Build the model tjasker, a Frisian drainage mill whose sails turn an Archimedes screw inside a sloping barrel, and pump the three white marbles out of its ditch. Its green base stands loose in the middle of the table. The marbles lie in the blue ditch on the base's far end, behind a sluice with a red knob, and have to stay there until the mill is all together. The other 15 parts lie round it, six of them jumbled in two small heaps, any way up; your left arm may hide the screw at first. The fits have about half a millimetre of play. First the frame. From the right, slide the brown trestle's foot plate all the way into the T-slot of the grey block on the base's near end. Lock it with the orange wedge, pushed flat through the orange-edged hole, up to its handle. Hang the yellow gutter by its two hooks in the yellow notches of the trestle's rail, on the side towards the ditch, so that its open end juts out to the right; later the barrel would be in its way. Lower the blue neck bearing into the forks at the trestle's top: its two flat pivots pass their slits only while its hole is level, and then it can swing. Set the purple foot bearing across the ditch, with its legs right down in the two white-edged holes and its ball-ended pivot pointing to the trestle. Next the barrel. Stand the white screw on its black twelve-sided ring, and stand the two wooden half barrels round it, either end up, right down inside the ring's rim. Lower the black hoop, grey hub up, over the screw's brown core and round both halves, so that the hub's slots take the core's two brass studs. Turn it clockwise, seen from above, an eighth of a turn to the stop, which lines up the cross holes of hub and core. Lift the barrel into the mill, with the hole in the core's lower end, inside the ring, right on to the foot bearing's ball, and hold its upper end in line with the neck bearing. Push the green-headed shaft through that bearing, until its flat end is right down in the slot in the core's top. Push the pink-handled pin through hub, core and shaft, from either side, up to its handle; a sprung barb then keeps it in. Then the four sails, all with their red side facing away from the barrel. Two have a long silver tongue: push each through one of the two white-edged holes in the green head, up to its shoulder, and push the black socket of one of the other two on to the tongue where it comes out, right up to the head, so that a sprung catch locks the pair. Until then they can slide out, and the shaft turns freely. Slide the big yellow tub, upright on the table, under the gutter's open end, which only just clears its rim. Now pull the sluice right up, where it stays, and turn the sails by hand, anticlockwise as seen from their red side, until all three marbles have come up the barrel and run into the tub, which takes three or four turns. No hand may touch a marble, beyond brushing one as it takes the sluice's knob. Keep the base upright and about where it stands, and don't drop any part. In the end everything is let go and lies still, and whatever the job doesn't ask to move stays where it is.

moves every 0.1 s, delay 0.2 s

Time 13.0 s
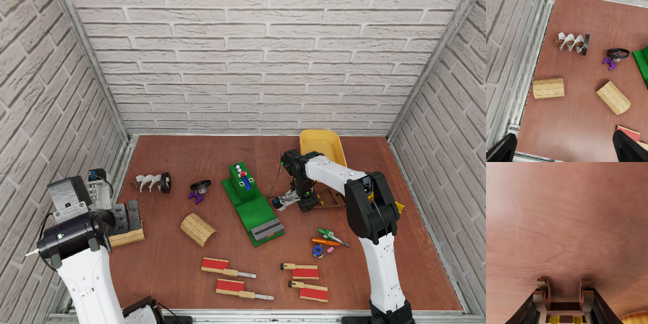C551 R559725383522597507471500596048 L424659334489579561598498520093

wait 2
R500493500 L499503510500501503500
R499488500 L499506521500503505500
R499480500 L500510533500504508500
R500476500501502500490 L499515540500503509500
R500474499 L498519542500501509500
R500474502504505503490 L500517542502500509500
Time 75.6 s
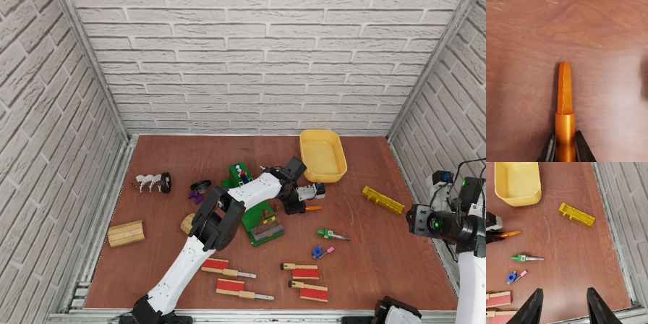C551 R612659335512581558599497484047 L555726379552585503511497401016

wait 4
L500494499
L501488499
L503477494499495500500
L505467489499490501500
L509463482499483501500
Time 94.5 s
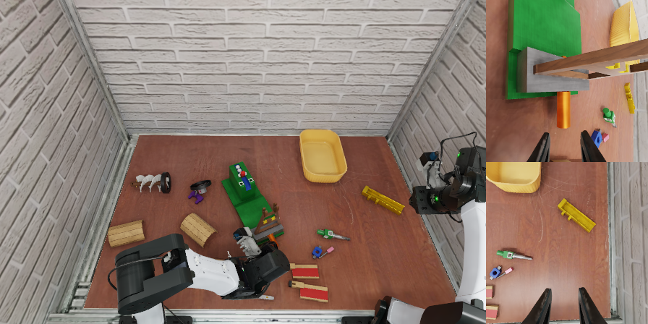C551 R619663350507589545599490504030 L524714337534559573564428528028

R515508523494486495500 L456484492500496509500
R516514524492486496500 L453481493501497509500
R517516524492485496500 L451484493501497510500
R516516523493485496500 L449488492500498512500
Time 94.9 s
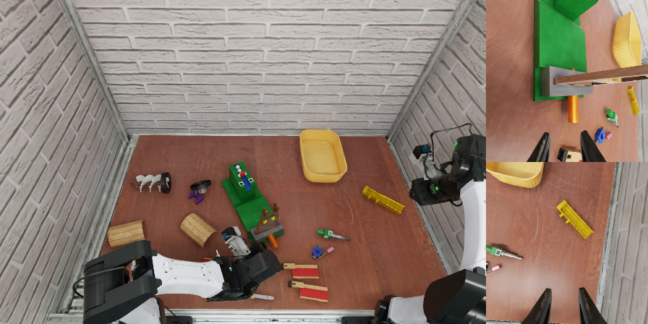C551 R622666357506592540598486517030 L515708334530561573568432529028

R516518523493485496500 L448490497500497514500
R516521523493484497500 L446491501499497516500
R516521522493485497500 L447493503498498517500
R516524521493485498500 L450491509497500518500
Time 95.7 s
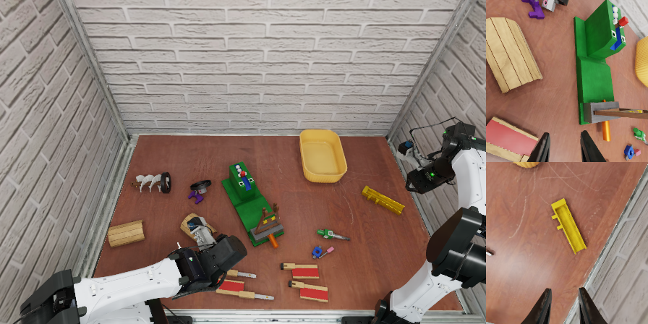C551 R631680373501597526587487547030 L487701336511569572580451535028

R515532516493484500500 L469477515494507512500
R514535515493484500500 L469476512494508511500
R513537514493484501500 L468475510494508510500
R512538511492484501500 L468475508494508508500
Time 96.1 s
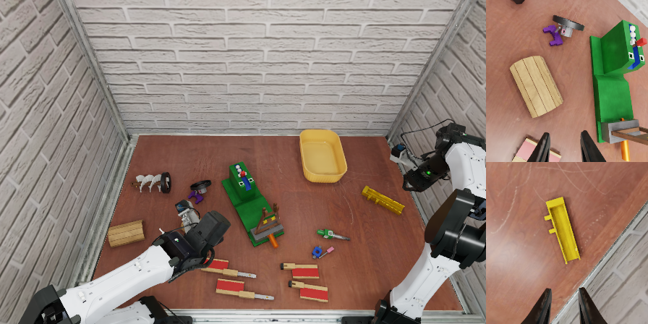C551 R635690380498598520579489560030 L475695343501574567585464538028

R511536508493485502500 L467473505495509508500
R510533506493486502500 L467473503496509507500
R508530503494488502500 L468472501496509506500
R506524501495490502500 L468471498497509506500
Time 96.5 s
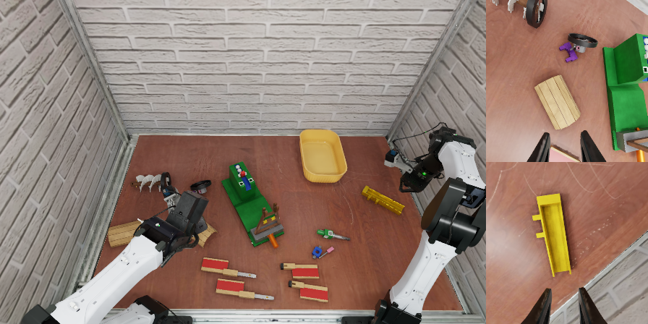C551 R639701385495599514570493572030 L463689347496579562589475538028

R504520498495492502500 L468470495498510506500
R503515497495494502500 L468471493498510506500
R503511496496496502500 L469469490499510505500
R501509494496498503500 L470469488499510505500
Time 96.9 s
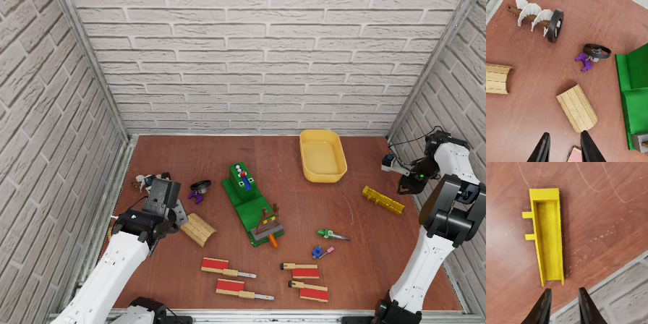C551 R641707388494599511563495578030 L450682348493581558592482536028

R500507492496499503500 L472469486500510505500
R500507492496499503500 L474468483501511506500
R500507492496500503500 L476468481502511506500
R500507492496500503500 L479469481502511506500
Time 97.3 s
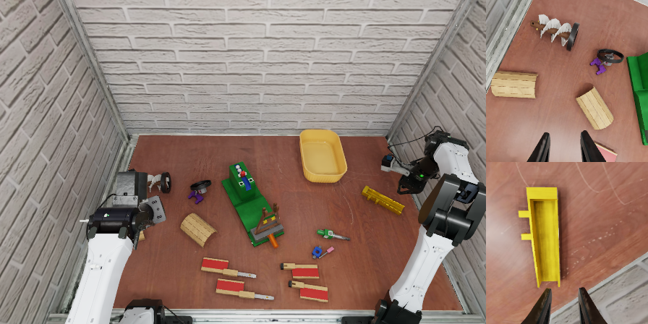C551 R641708389495599511561495579030 L438675345491582556594488533028

R499506493496500503500 L488475486502510504500
R498505494497500503500 L494478487503509504500
R497502496498499502500 L496480488503508503500
R497500498 L494479488504506503500
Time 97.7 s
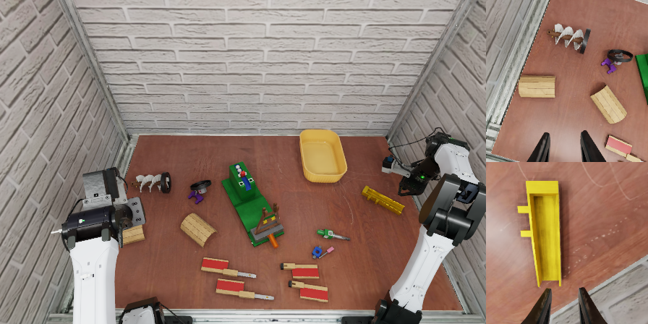C551 R642710387494599509561497579030 L429668340489582556596493528028

R498499499 L495478490505505503500
L498480492505505503500
L500483493504505502500
L500483494505504502500
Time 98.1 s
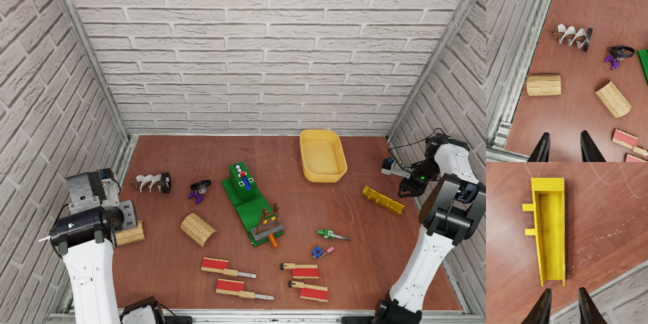C551 R642710386493599507560499580030 L426665337489582556597496525028

L499483495505504502500
L499483495505503502500
L499482495505503502500
L501485497505503501500
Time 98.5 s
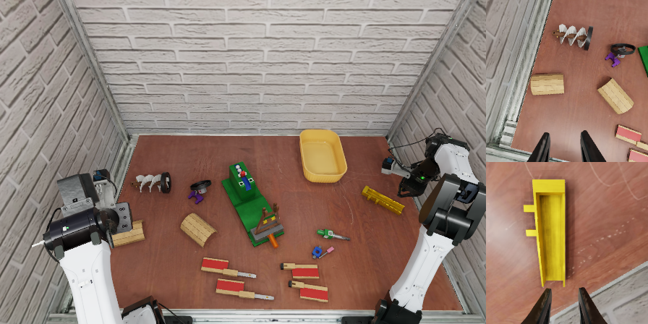C551 R641710387492599507560499580030 L424663335489582556597498523028

L503487498505502501500
L504488500505502501500
L504488500505501501500
L504488500505501500500
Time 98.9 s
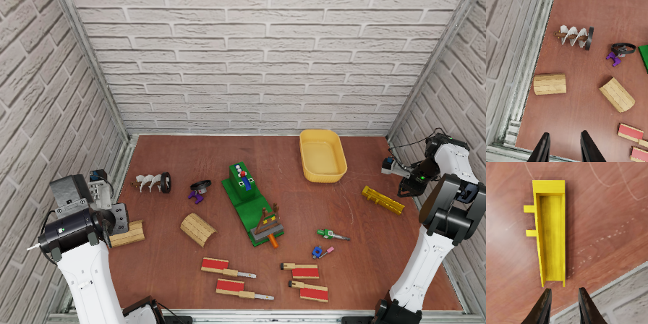C551 R641710387492599507560499580030 L423662334489582557598499521028

L504488500505501500500
L503490501504501500500
L502493501503501500500
L501497501
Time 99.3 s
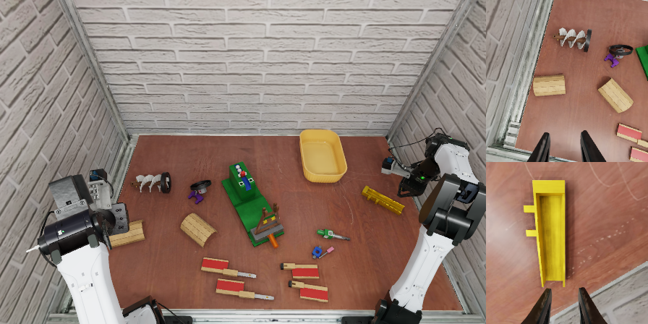C551 R641710387492599507560499580030 L424660334489580559598498521028

hold
hold
hold
hold
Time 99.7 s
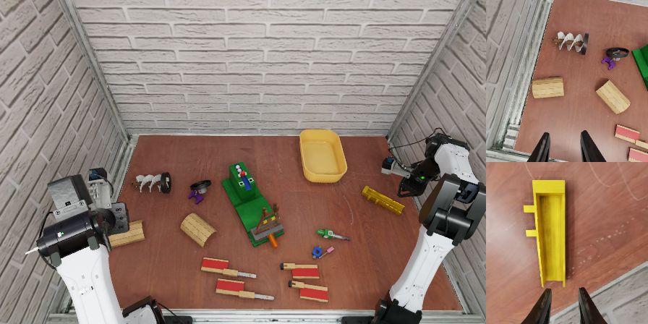C551 R641710387492599507560499580030 L424659334490579560598498520028

R496509502
R492518503
R492518503
R491521502
R491519504
R490522503
R490520503
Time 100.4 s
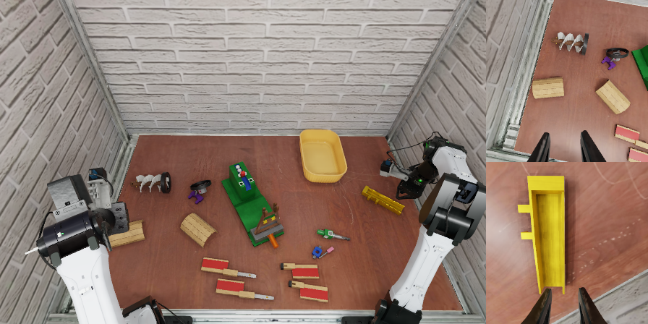C551 R641714387492599508560499580030 L424659334490579561598498520028

R492518504
R493516503
R493516502
R493517500
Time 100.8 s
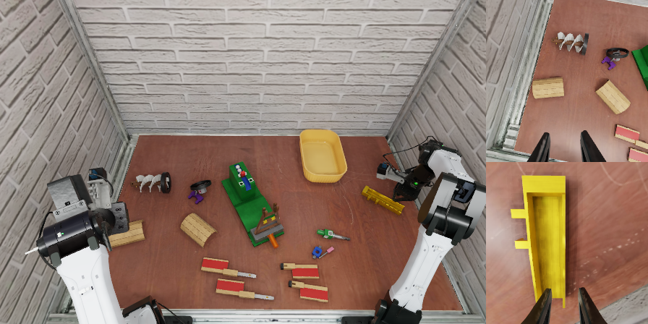C551 R640718387492599508560498580030 L424659334490579561598498520028

R493516500
R492515499
R493514500
R492512499
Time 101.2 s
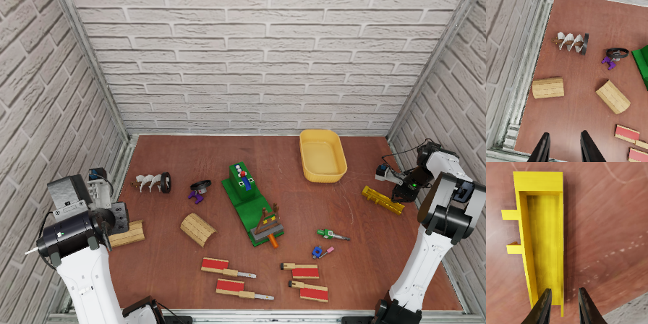C551 R640720388493599509560497580029 L424659334490579561598498520028

R492510499
R492509499
R492509499
R492508499
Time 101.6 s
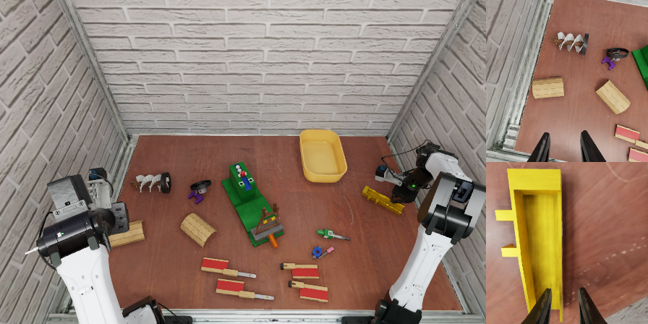C551 R640721388493599509560497580029 L424659334490579561598498520028

R492508499
R493507499
R496505499
R499503499
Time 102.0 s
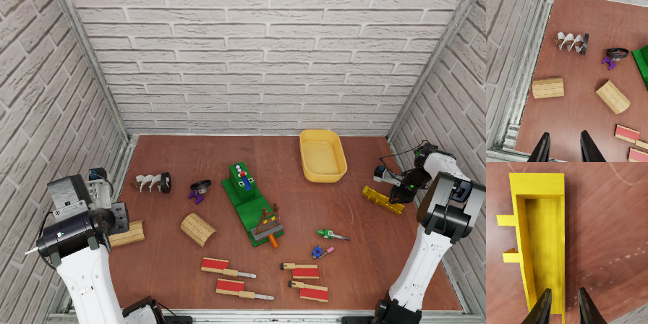C551 R639723388492599508560498580029 L424659334490579561598498520028

hold
hold
hold
hold
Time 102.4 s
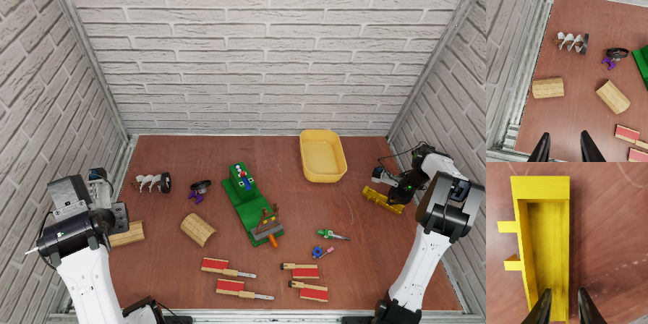C551 R638724388492599508561499580029 L424659334490579561598498520028

hold
R503498499
R505497499500501500500
R505497499
R504497500
R503497500
R503497500
R503497500
R503498500
R503498500
R503498500
R502498500
R502499499
hold
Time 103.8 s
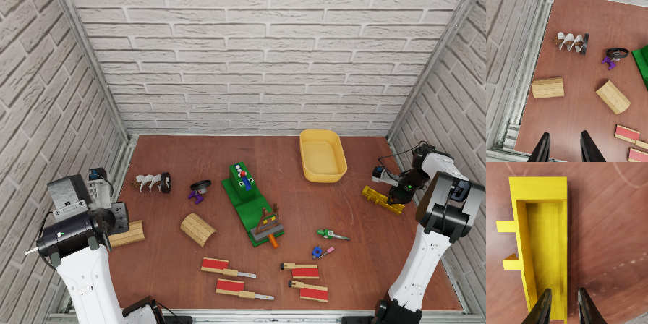C551 R638723388492599508561499579029 L424659334490579561598498520028

hold
R500500500500500500471
R500500500500500500471
R500500500500500500489
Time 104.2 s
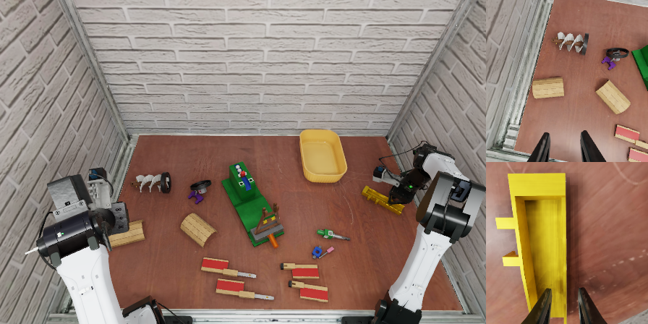C551 R639723388492599508561499579021 L424659334490579561598498520028

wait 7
R500494501
R500488501
R496475503500499500498
R493463505500498500498
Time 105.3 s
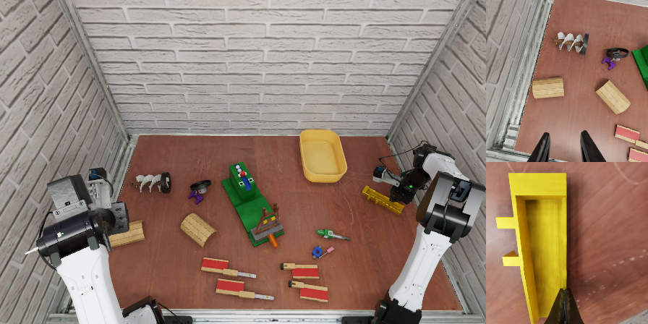C551 R639723388492599507561499579003 L424659334490579561598498520028

R485451507500495500498
R477444507500493500498
R463454506499490501498
R453466504498487501498
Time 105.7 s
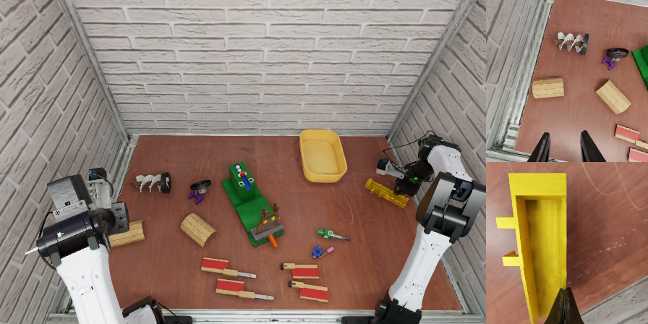C551 R639712391493599509560497580003 L424659334490579561598498520028

R449477502497486502498
R450483503498486502498
R452485506500486501498
R452490507500486501498
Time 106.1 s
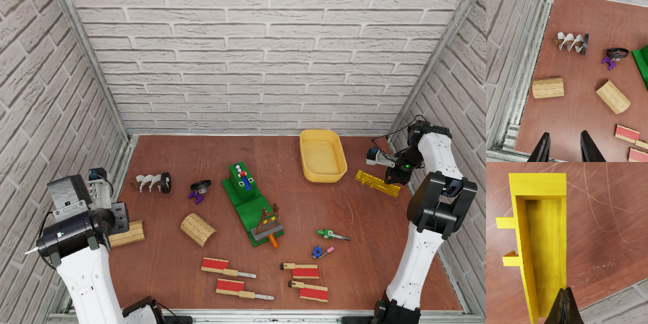C551 R627703394491599507551499586003 L424659334490579561598498520028

R464492505501489501498
R464494505501489501498
R461495504501488502498
R455495504501486502498
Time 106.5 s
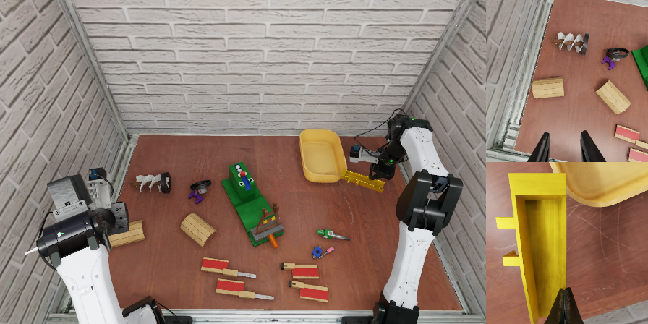C551 R613701396490599505540500592003 L424659334490579561598498520028

R462495504501488502498
R459495502501488502498
R459495501501488502498
R453495500502487503498
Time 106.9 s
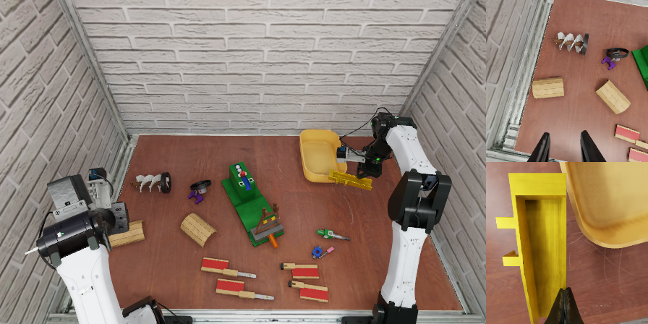C551 R603701397489599503529500596003 L424659334490579561598498520028

R461495500502489503498
R459495499502488503498
R458495498501488503498
R452495497501486503498
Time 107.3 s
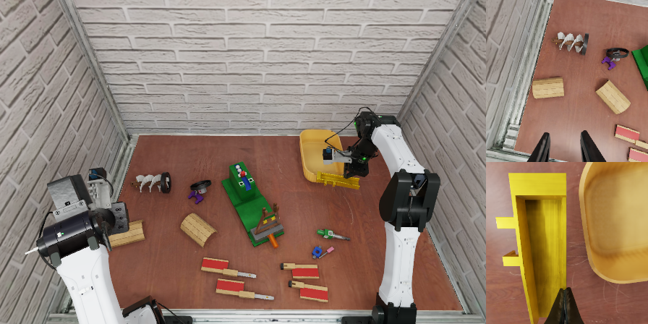C551 R591701397489599502519500598003 L424659334490579561598498520028

R460495497501489503498
R459495494501488503498
R459494492501488503498
R454494491501486503498
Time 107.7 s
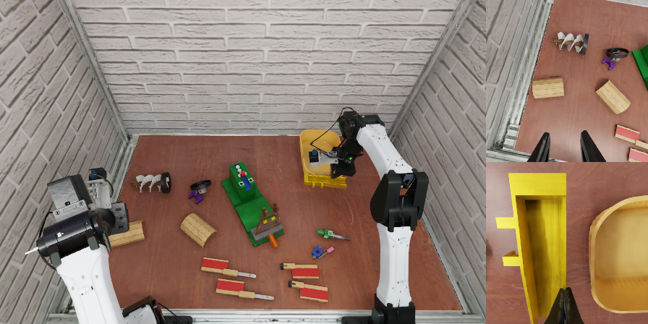C551 R580701397488599501507500600003 L424659334490579561598498520028

R461495492501489503498
R459494490501488504498
R459495488500488504498
R454495487500486504498
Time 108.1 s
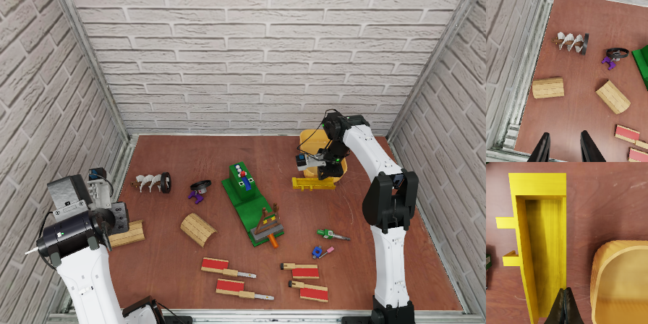C551 R569701394487599500496500600003 L424659334490579561598498520028

R462495489500489503498
R460495486500488504498
R460494483500488504498
R455494481500486504498
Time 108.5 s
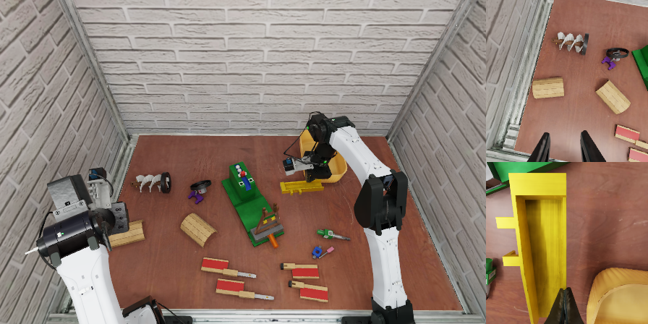C551 R558701392487599498485500599003 L424659334490579561598498520028

R462494483500488503498
R461494481500488504498
R464495481500489504498
R465495480499489504498
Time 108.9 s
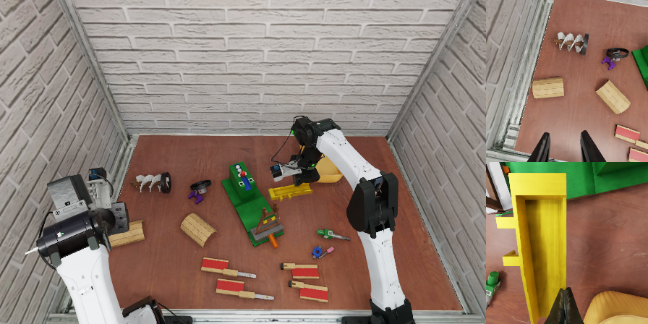C551 R547701387486599497474500597003 L424659334490579561598498520028

R466495481499489504498
R470496481499490503498
R476496483500492503498
R481496485500493503498
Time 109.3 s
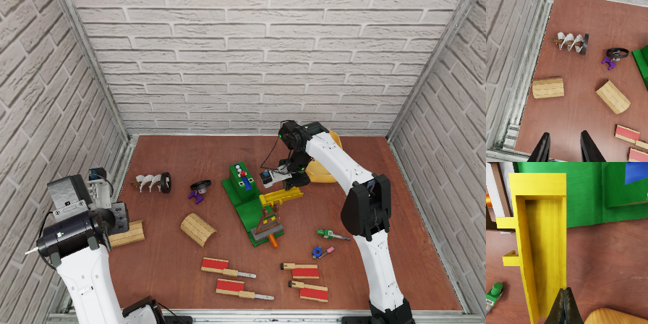C551 R538700383486599495465500594003 L424659334490579561598498520028

R484496486500494503498
R485494488500494504498
R484492489501495504498
R486491491501495504498
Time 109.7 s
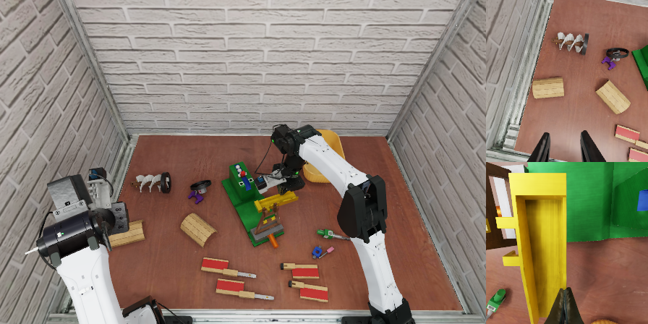C551 R535702379487599493461501592003 L424659334490579561598498520028

R486492490501495504498
R486492489501495504498
R487492489501496504498
R488491491502496505498
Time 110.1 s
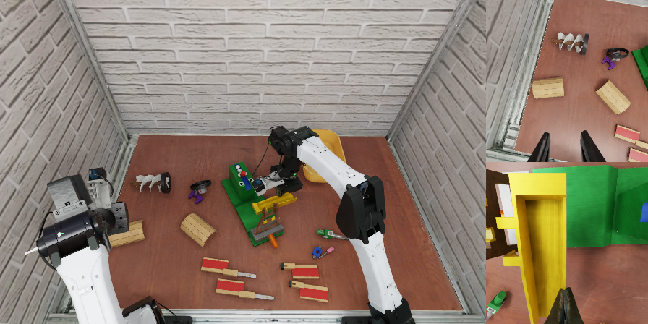C551 R533702378487599492459502591003 L424659334490579561598498520028

R489489493502497505498
R490486495503497505498
R490483496503497505498
R490483496503497505498
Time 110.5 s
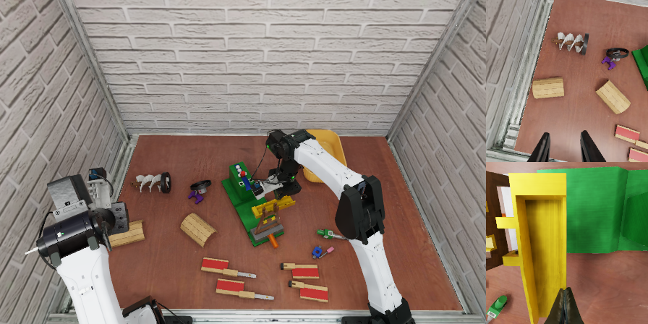C551 R532704376488599490458504590003 L424659334490579561598498520028

R490483496503497505498
R491483496503498505498
R494485498503499504498
R497491499502499503498
hold
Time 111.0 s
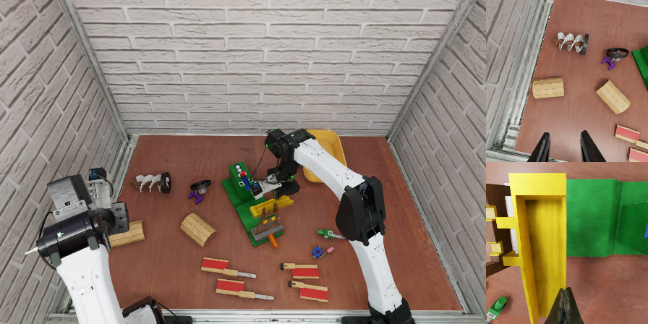C551 R530701375485599492456501590003 L424659334490579561598498520028

R501505500
R502506500
R501505501
R501505501
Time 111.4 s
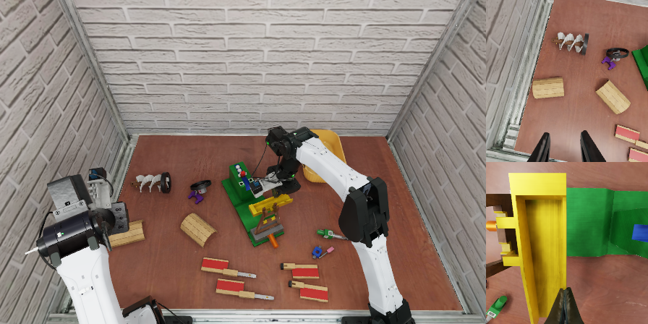C551 R529699375483598494455498589003 L424659334490579561598498520028

R501503501
R501503501
R501503501
R501503501
R501503501
R501503501
R501503501
R501503500
R500503500
R500503500
R500502500
hold
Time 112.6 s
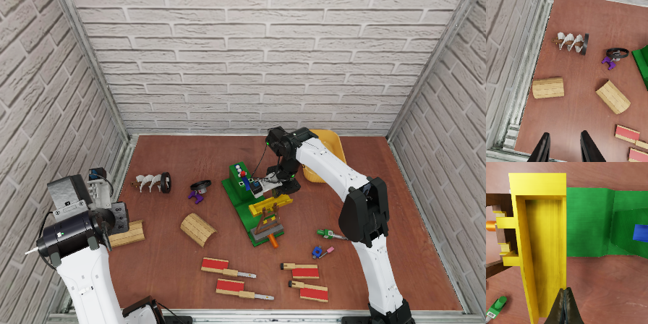C551 R529699375483598493455498589003 L424659334490579561598498520028

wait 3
R501498498499501499498
R501498495
R502497493498502499498
R502496491497502499498
R504496488497502499498
R505496486497502499498
R505495484498502499498
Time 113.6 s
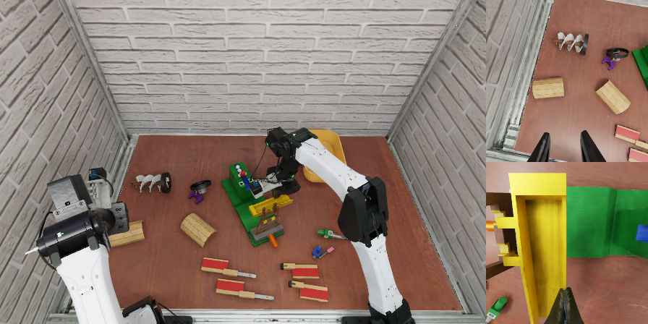C551 R529700375484598492455499589003 L424659334490579561598498520028

R504489486
R502485489
R502485489
R502489489
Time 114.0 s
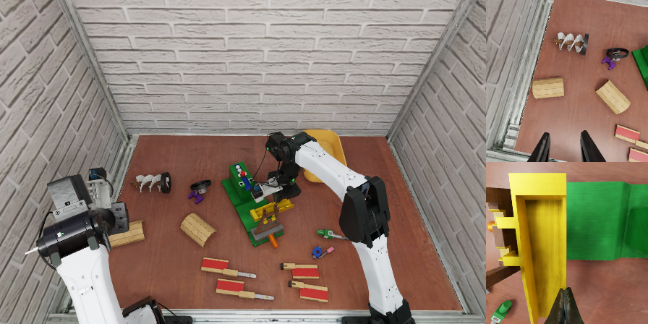C551 R531703373485598490456502590003 L424659334490579561598498520028

R502492489
R502492489
R502493489
R502493489
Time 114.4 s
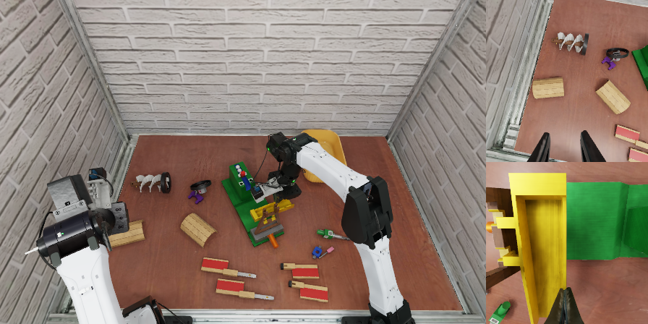C551 R531704373484598491457501590003 L424659334490579561598498520028

R502494489
R502494489
R502492489
R502489489
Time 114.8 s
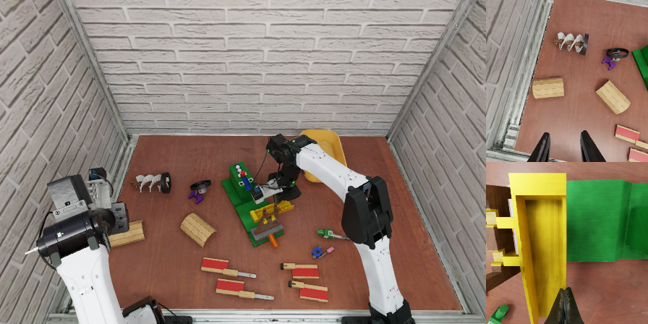C551 R531705373484598491457501590003 L424659334490579561598498520028

R502488489
R502488489
R502488489
R502490490
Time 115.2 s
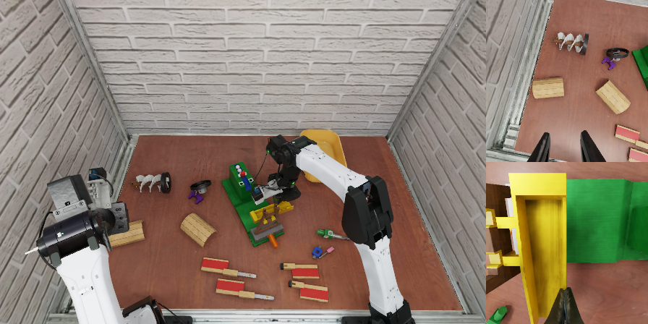C551 R531706373484598492457500590003 L424659334490579561598498520028

R503494490
R503499491496499499498
R504501492496499498498
R504502491496499498498
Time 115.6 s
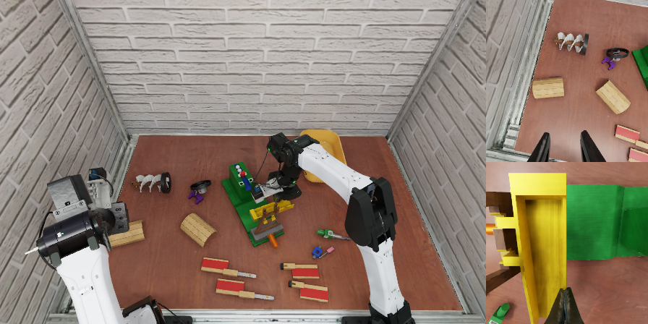C551 R530703372483598494457498590003 L424659334490579561598498520028

R503503490496499498498
R503504489495499498498
R504504490496499498498
R503504490496499498498
R503504490495499498498
R504504490495499498498
R503504490495499498498
R503504490495499498498
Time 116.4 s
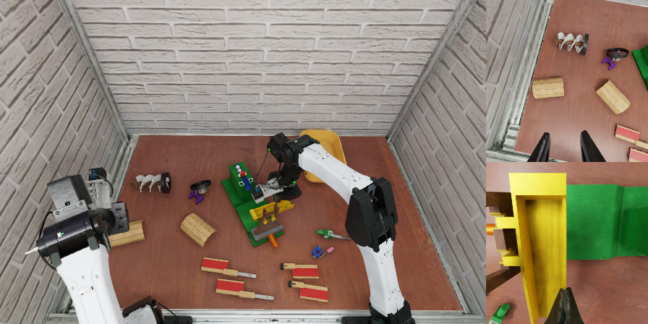C551 R530703372483598495457497590003 L424659334490579561598498520028

R503504490495499498498
R503504490495499498498
R504504488494499498498
R504505486493498497498
R504505486493498497498
R504505486493498497498
R504505486493498497498
R504505486493498497498
R504505486493498497498
R504505486493498497498
R504505486493498497498
R504505486493498497498
R504505486492498497498
R504506486491498497498
R504506486491498497498
R504506486491498497498
R504508486491497497498
R504508486491498497498
R504509486491498497498
R504509486491498497498
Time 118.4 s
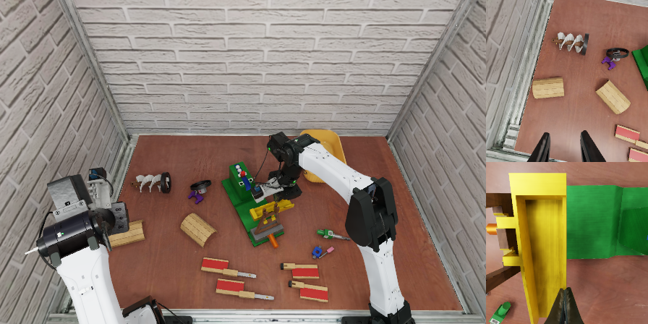C551 R530702372483598495457497590003 L424659334490579561598498520028

R504509486491497497498
R504509486491498497498
R504511486492498497498
R504512487492498497498
R504514487492498497498
R504515487493498497498
R504517487493498498498
R504518488494498498498
R500500500500500500498
R500500500
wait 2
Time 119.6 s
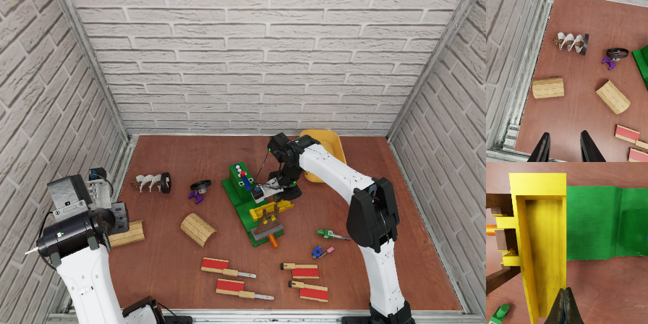C551 R530702372482598495457496590003 L424659334490579561598498520028

R503501500
R506502501499500498498
R506502501
R505502501
R505501498
R504501495497499498498
R504501494497499498498
R504501491496499498498
R504500488495498498498
R504500488495498498498
R504500488495498498498
R504500489495498498498
R504501489495498498498
R504500489495498498498
R504500489495498498498
R504501488495498498498
R504500489495498498498
R504503488495498498498
R504505488495498498498
R504505488495498498498
R504505488495498498498
R504505488495498498498
R504505488495498498498
R504505488495498498498
R504505488495498498498
R504505488495498498498
R504505488495498498498
R505506486493498497498
R505506485492497496498
R505506485492497496498
R505506485492497497498
R505507485492497497498
R505507485492497497498
R505507485492497497498
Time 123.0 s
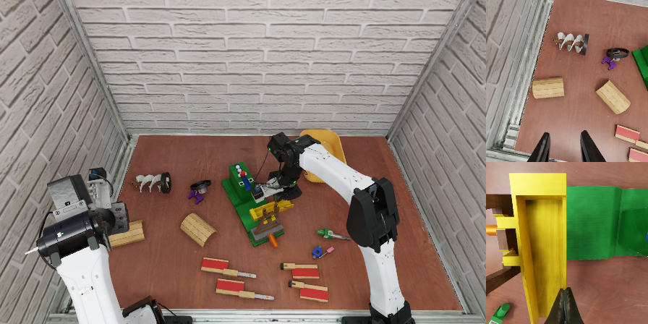C551 R530702372482598495457496590003 L424659334490579561598498520028

R505507485492497497498
R505507485492497496498
R505507485492497496498
R505507485491497496498
R505508485491497496498
R505509485491497496498
R500510496495498499498
R501510496495498498498
R501510496495499499498
